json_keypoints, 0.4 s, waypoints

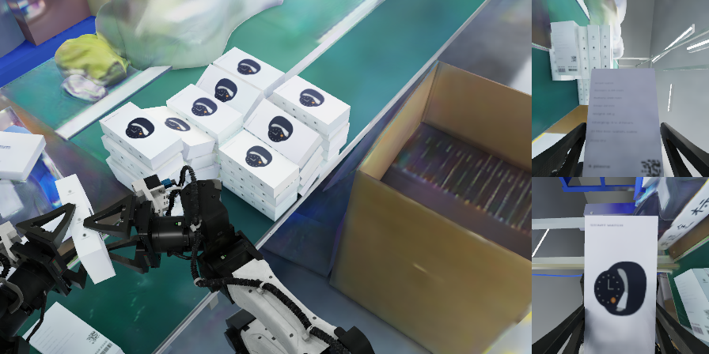R 256 -151 262, 75 66 0, -1 0 -100, 79. L 295 -138 263, 25 -97 -2, 2 -2 100, 94. Camera -203 -6 912, 40 -48 -78, -77 -63 -1
{"right": {"points": [166.4, -230.9, 262.8, 256.5, -151.4, 311.7, 255.8, -151.2, 212.8]}, "left": {"points": [264.9, -22.3, 265.4, 296.6, -139.2, 319.8, 294.2, -137.4, 206.0]}}

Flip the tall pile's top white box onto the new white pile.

{"right": {"points": [166.4, -227.9, 262.8, 255.0, -146.7, 307.0, 254.3, -146.6, 217.5]}, "left": {"points": [264.4, -22.4, 264.9, 296.7, -139.0, 319.5, 294.0, -137.6, 206.0]}}
